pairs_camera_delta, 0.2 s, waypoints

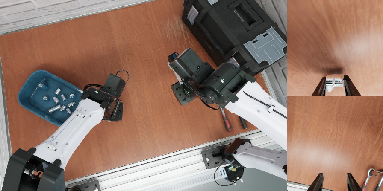R 129 -22 622, -12 0 99, 87 -49 10, 40. L -129 76 747, -2 25 97, 99 10 0, 25. Camera 768, 0 -21 -98

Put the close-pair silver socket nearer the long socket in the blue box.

R: position x=+0 y=+0 z=+0 grip=+1 | L: position x=-37 y=-32 z=-71 rotation rx=+5.1 ry=-1.9 rz=-8.9 grip=-11
